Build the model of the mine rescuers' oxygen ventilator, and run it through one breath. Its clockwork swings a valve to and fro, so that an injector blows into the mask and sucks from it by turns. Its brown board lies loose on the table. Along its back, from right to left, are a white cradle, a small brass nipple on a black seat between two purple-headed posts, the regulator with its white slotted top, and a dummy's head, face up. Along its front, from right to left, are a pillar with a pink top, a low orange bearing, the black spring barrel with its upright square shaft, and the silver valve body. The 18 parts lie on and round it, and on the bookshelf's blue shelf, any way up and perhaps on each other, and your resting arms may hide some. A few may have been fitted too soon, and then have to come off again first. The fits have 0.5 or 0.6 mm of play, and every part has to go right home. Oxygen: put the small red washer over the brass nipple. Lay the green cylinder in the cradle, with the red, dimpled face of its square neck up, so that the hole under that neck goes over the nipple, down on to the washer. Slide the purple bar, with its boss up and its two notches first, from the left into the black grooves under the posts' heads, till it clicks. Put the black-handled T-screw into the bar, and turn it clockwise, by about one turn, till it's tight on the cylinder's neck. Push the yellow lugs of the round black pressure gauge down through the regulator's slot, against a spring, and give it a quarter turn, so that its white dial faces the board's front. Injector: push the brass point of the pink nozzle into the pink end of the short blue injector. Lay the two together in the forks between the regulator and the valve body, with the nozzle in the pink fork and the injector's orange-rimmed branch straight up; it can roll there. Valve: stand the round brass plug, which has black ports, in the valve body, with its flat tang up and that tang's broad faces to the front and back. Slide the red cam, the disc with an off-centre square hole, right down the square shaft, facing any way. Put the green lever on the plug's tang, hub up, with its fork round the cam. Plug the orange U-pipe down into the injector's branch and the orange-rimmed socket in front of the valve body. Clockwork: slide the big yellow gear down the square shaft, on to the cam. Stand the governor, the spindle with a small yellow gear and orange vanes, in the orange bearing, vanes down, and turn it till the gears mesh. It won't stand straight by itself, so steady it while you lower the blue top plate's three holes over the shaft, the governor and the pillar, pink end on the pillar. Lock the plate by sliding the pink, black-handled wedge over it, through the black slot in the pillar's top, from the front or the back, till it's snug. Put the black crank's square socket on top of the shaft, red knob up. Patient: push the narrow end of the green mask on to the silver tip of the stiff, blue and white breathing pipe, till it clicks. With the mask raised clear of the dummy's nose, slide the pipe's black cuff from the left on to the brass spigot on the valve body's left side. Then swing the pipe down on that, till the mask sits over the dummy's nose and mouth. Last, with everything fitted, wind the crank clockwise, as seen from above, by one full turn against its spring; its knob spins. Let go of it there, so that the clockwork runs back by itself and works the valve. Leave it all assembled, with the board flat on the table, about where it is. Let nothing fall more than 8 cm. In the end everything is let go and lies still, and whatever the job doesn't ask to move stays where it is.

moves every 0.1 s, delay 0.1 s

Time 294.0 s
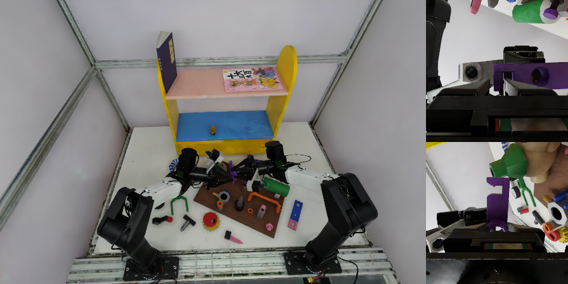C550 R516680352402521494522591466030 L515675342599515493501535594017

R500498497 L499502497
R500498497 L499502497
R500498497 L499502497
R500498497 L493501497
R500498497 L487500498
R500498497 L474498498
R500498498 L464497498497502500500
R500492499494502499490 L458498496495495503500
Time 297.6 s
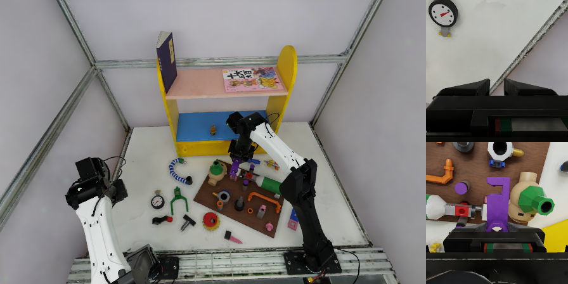C550 R525691369491600501406491532030 L407670322477589538412497453017

R523545504499509490490 L501507496496497497500
R514521509504505495490 L501506496496498498500
R510504510505502497490 L501504496497498498500
R508496508505501497490 L501502497
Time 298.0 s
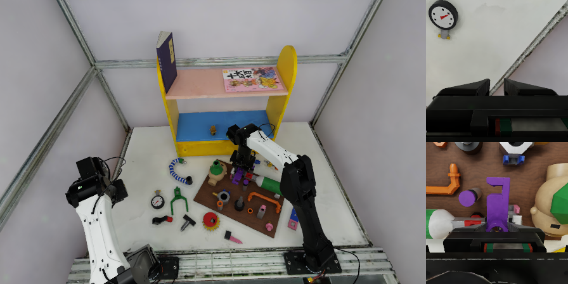C550 R528704368497600496408498539030 L407671322478591535413497451017

R510496505504501496490 L501501497
R511497504503501496490 L501501498
R511498503502500495490
R512498501501500495490
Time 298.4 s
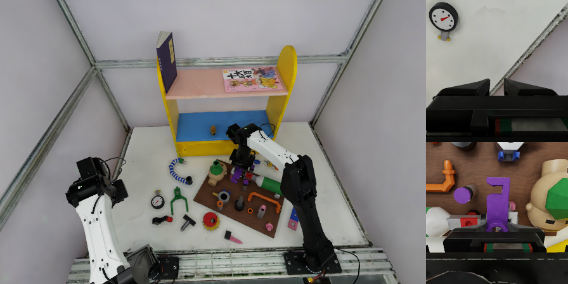C550 R528703369495600499408496540030 L407671322478591535413498451017

R512499501501500495490
R512499501501500495490
R512499501501500495490
R512499501501500495490
R512499501501500495490
R511499500501500495490
